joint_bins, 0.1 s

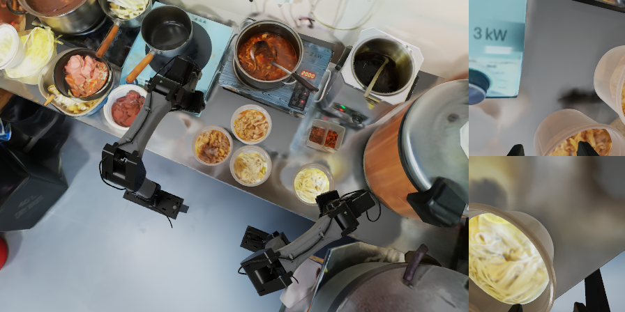R joints -37 68 54 -65 -9 14, 197 -335 125, 26 3 -97, -73 -65 -21, 38. L joints -1 93 81 -63 15 -12, 345 184 155, 23 -25 -94, 12 -95 28, 39. Camera 21 -86 1267, 18 8 -98, 37 -93 0

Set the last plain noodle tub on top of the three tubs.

129 128 128 128 129 129 106 128 128 128 128 128 128 108
